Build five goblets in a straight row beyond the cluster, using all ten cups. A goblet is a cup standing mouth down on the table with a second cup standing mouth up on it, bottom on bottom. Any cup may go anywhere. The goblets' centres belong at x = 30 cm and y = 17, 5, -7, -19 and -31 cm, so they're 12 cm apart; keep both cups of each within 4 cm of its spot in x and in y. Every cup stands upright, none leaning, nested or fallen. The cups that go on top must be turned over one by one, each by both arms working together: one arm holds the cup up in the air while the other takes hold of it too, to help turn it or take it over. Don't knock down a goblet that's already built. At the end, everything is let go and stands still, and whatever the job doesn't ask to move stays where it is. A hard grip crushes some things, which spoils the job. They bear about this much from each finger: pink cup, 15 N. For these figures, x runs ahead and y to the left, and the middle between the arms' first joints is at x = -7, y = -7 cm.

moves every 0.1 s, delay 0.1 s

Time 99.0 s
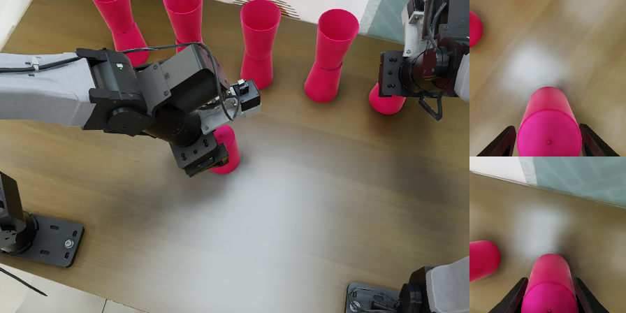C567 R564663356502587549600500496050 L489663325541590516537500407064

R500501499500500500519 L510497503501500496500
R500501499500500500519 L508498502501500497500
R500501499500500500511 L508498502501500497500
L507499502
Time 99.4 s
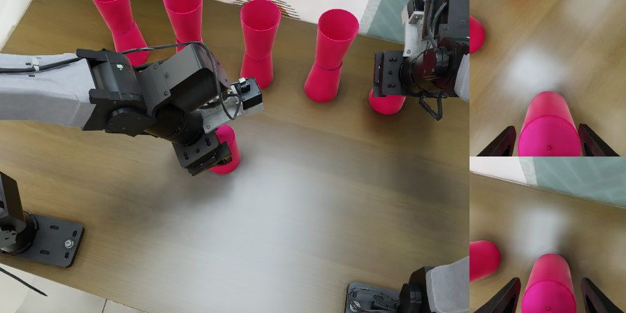C567 R564663356502587550600500496068 L490662326543589517537500407064

L505499501
R500501498 L503500500
R500496496
R500490493
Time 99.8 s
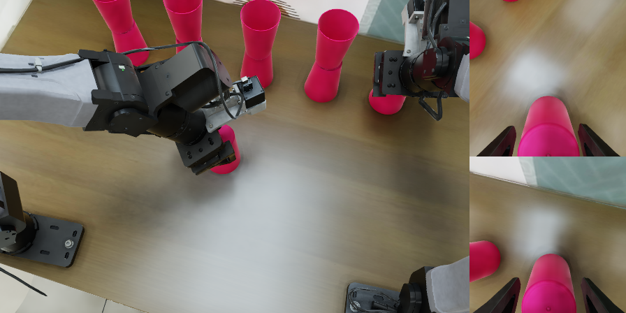C567 R564663356502587550600500496068 L491662326545588517537500407064

R499476488499500501500 L500500500500499500483
R498463482499500503500 L499500500500499500483
R497459482500500504500 L499500500500500500492
R493456479501501510500
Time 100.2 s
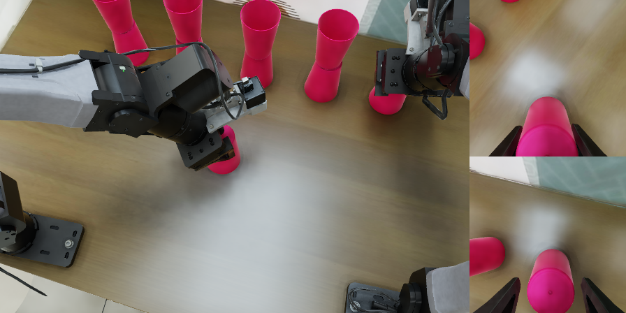C567 R564657354501586550600501496068 L492662326545588517537500407049

R489460475499502516500 L499499501
R490470476497502516500
R484473480498502520500 L500490501499499498500
R478478481498502524500 L500481501497497496500
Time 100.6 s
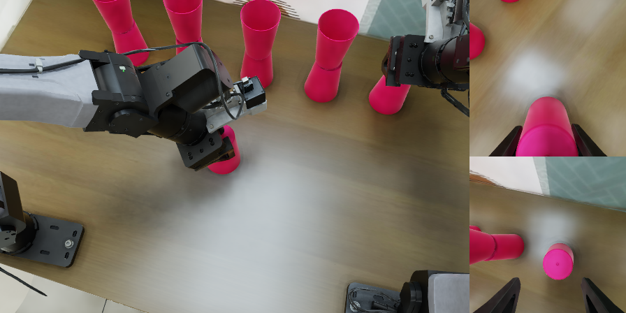C567 R562646351491584553599512497068 L492662326545588517537500407049

R473479482499503528523 L501470502494493491500
R471477483500503531523 L502461502490490485500
R469478484500503532512 L504457505488488480500
R468482483499503533500 L506460506486487477500
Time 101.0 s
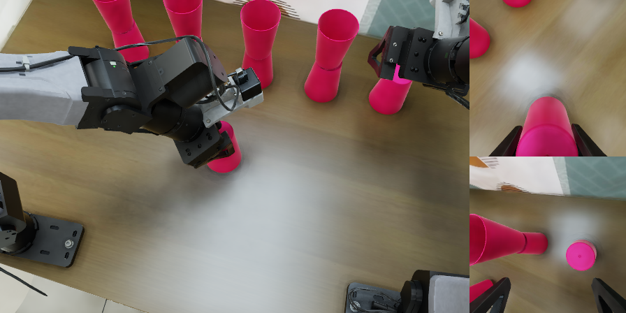C567 R556640349473579555594535496091 L491658326549586517543493410049

R468485482499502533500 L507466504485487476500
R469483485500502533500 L507471503485487476500
R470479488502503533500 L507471503484487475500
R469476490503503533500 L509468504485487474500
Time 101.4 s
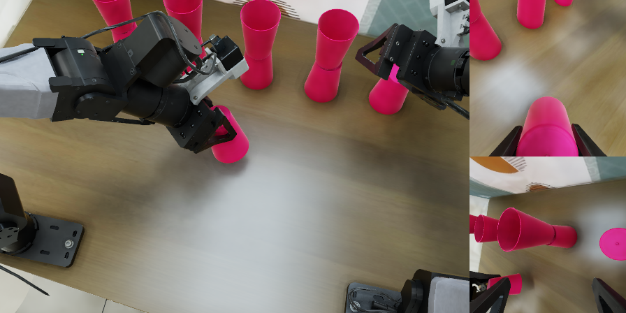C567 R549638345455570556582557494091 L492651328560578514552475418049

R470475490503502533500 L510465505486487473500
R471474492503502533500 L511463506486487473500
R471473492504502533500 L511462507487487472500
R471473492504502532500 L510462508487486472500
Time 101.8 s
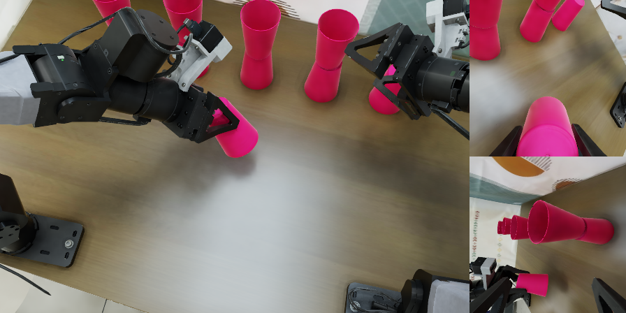C567 R540633343437550560558581493091 L493646329574566514556451433049

R469471493505501532500 L509462507487486472500
R466468494505500532500 L509460508487486471500
R461468496505500532500 L509458509488486471500
R460467498506501531500 L508458510489487472500
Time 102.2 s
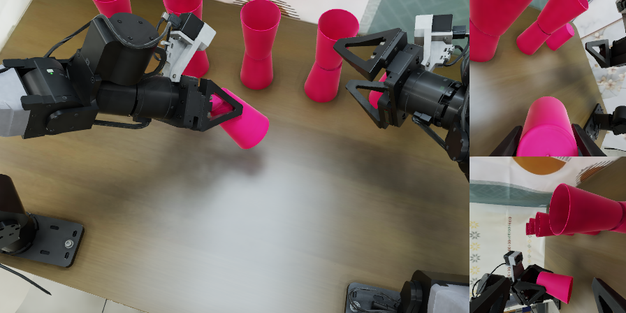C567 R532630341428530562533594493091 L495642331583553518554432451049

R470470499506501524500 L507462509493490477500
R480473504506504521500 L505461509493489477500
R486478507505506519500 L504461509492488476500
R489487505502505515500 L503459510491486474500
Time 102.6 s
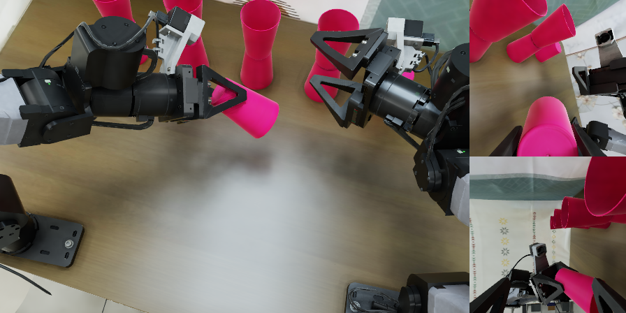C567 R521624340422510561511599497091 L496637332589540522545418466049

R495489503502505510500 L503458512491485473500
R501488503503505506500 L503462509495488478500
R501493502501504504500 L503463508495489478500
R501498500500503503500 L502465508495489480500
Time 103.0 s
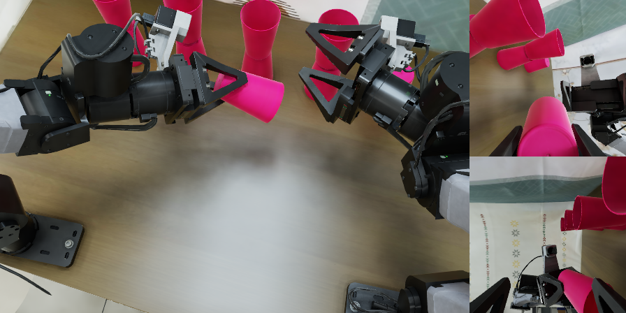C567 R519622341422502563502600499091 L497632334591528530534408481049

R500500500499502502500 L501468508495489480500
L500473507497491484500
L499475507496490484500
L500476507494489482500
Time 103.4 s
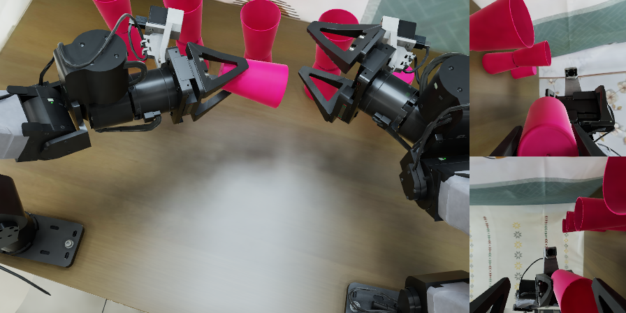C567 R519621341423501564501600499091 L498627335591518536523403490049

L500479506495490483500
L499481507495489483500
L498480508495489483500
L498481506497491486500
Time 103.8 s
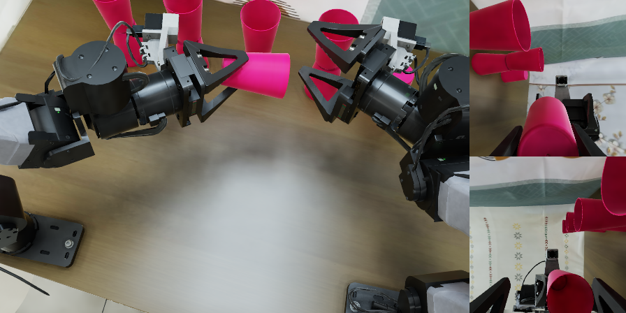C567 R519621341424501565500600499091 L499625336590511543513401499049

L497482506499494489500
L497485505500496492500
L498488504501497495500
L498490503501498496500
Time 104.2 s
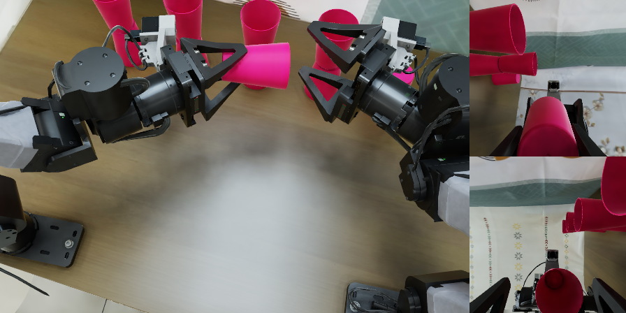C567 R519621341424501565500600499091 L499623337588506547506400502049

L498491502502498496500
L499491502502499497500
L499493501
L499496500
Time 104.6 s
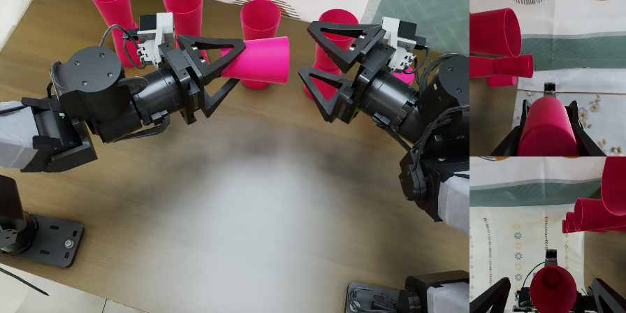C567 R519621341424501565500600499091 L498621337587503548503400502049

L500498500
L500498500
hold
hold
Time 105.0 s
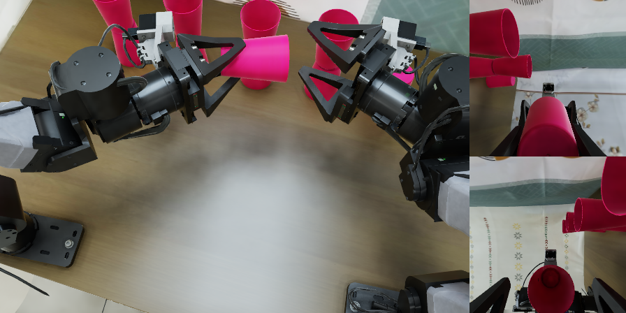C567 R519621341424501565500600499091 L498621337587503549502400501049

hold
R495501498
R489502497
R479502495
R474501496
R479500499501503500500
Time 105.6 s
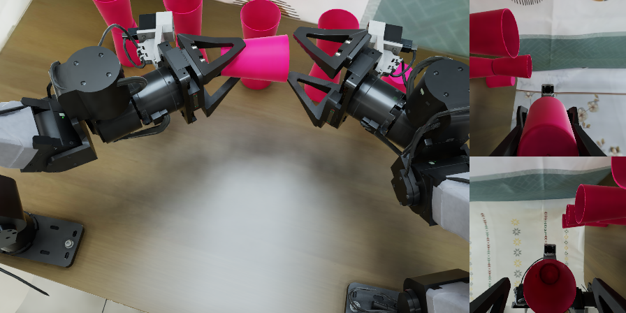C567 R515622339422501562500600498091 L498621337587503549502400501049

R487500504501505500500
R497500508501506500500
R501500508501505501500
R503500508501504501500
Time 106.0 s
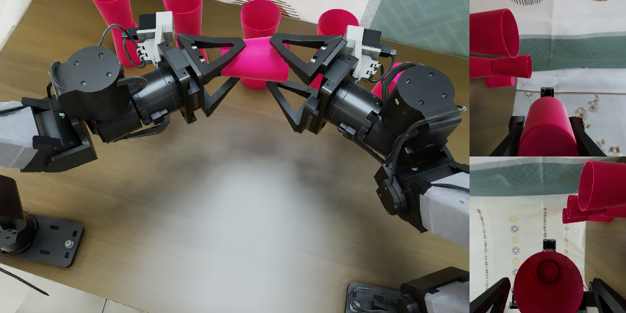C567 R508622337422502562501600499091 L498621337587503549502400501049

R502501507
R502502506
R501503505
R501502504499501500468
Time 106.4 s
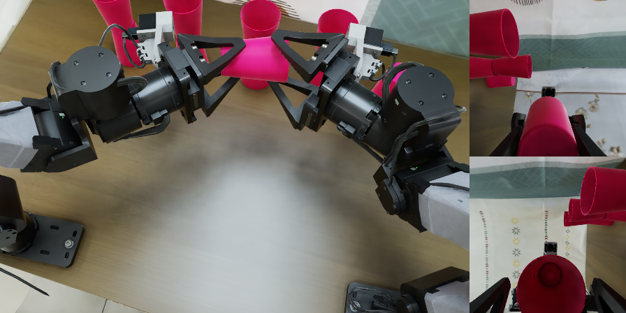C567 R508622338423501564500600500091 L498621337587503549502400501049

R501501503499501500468
R501500502500501500483
hold
hold
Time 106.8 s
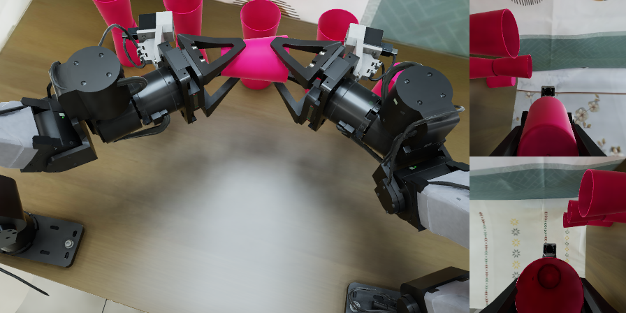C567 R508622339423501564500600499061 L498621337587503549503400501049

hold
hold
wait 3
R502500501 L500499500500500499540
R503500502 L500499500500500499540
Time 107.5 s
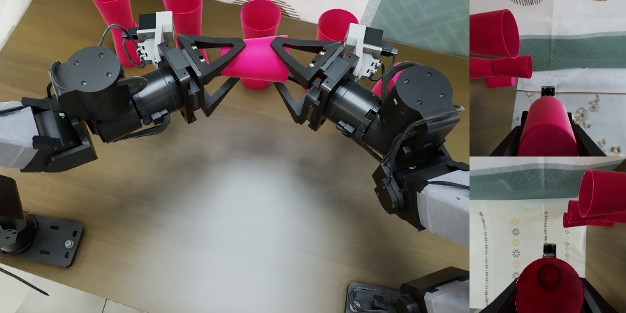C567 R508622339423501564500600500061 L498621338587503549503400501049

R514500503500500496500 L496499500500500500524
R525500504500499492500 L492499500
R534499504500498485500 L478501499
R531493498502495479500 L466508499
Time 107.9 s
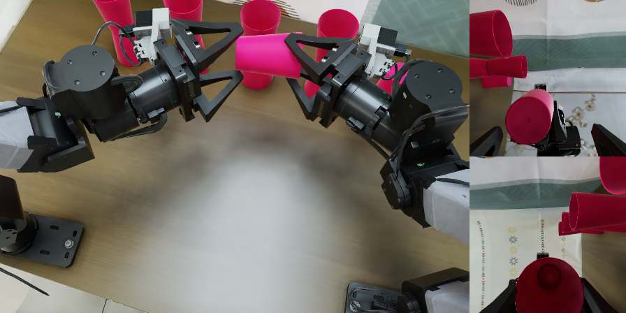C567 R515624342428505569504600496061 L497617337587499549499400499091

R516491492502492482500 L470517500497500504500
R510499488500491481500 L470522499496501506500
R509507486497491479500 L469526498495503508500
R509505487498492481500 L468527498495502508500
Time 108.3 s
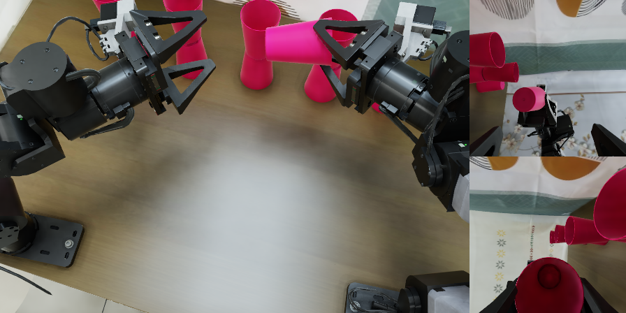C567 R524621344431517570521598498061 L486613338586494551495400497091

R514499487500493478500 L474526497495503507500
R517499486500493475500 L483529495494504508500
R521498487500493473500 L491533497493504509500
R523499487499494471500 L497530497494504508500
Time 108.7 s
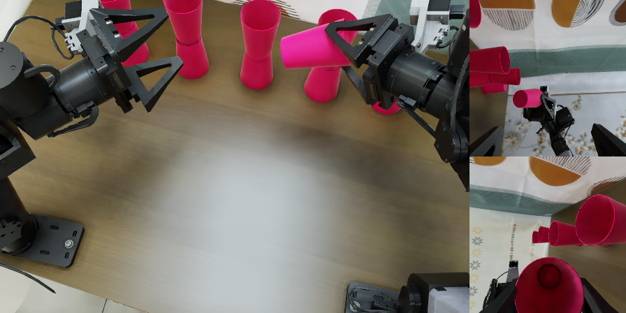C567 R530622344436532569542591496061 L476613338585493551495400496091

R525502486498495470500 L502527498494503508500
R526505486497496470500 L502526499494502507500
R527507487497496469500 L501523500495501506500
R528509488496497469500 L501521500496501505500
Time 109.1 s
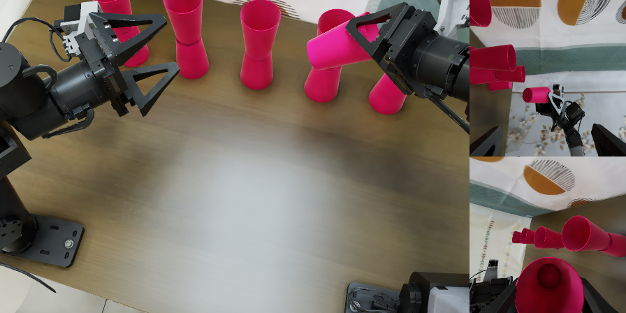C567 R537619344445546570562578498061 L476615338587496550497400498091

R528508489496497469500 L501518500496501505500
R529506490496498470500 L501513501497501504500
R531508494496498470500 L501507501
R533510498497498470500 L500503501
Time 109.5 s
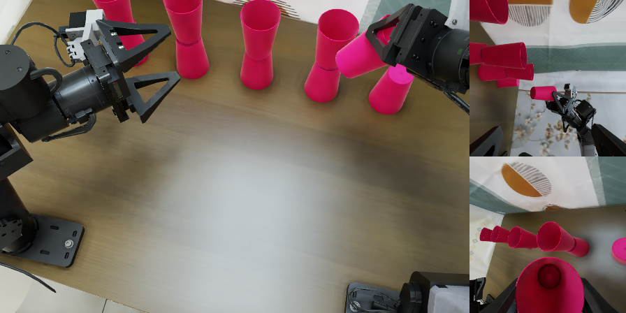C567 R545620343461561569583556496061 L476619338587501549501400501091

R533517508497498472500
R530519513497498474500
R526518517498498478500
R518507512501497485500
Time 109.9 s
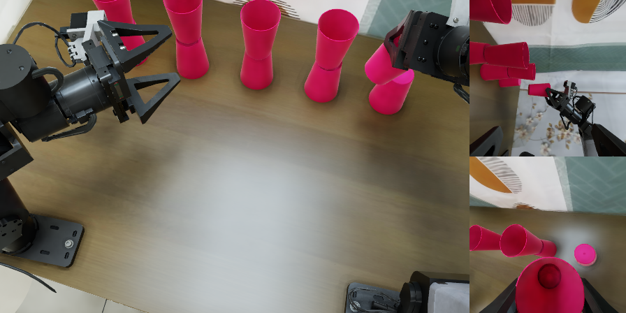C567 R555626346480572567595532494061 L476620338587503548502400502091

R514499514503497487500
R512497515505497488500
R511499516504498488500
R509499515504498489500
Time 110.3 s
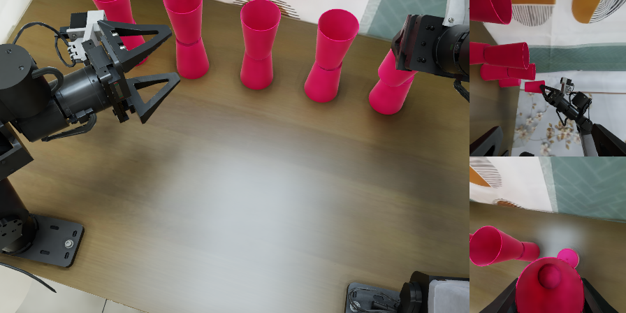C567 R560631350492576564598516494061 L476620338587503549502400502091

R508498513503498491500
R505497511503497492500
R501496508503496495500
R499495508503496495500
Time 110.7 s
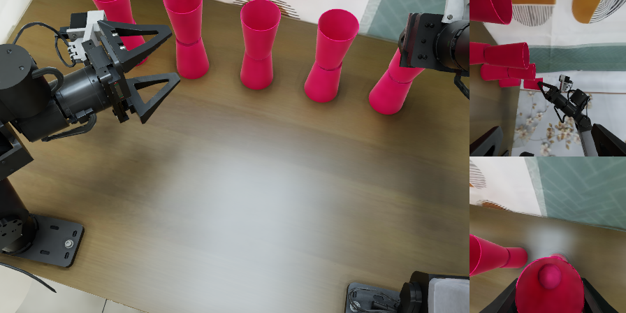C567 R564633353499576565599507492061 L476620338587503549502400502091

R499497508502496495500
R499500509502497495500
R497499508502496496500
R496496506502496497500
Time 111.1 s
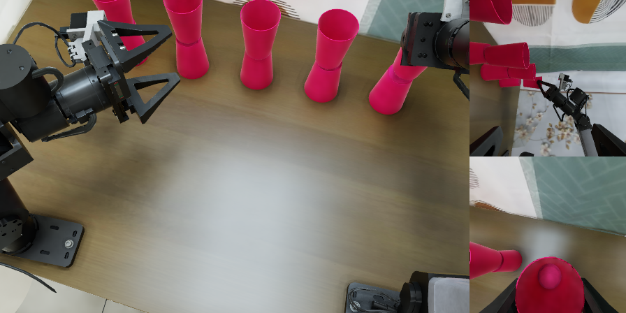C567 R565634354503576565600503492061 L476620338587503549502400502091

R495495504502496498500
R495496502501496499500
R494496502501496500500
R494496502501496500500
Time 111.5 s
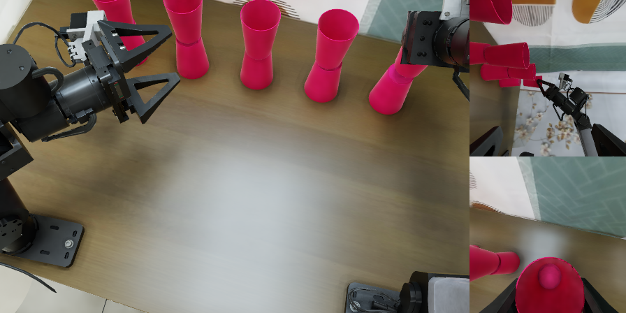C567 R566634355504575565600501493061 L476620338587503549502400502091

R494496502501497500500
R495496502
R497496502
R499496502
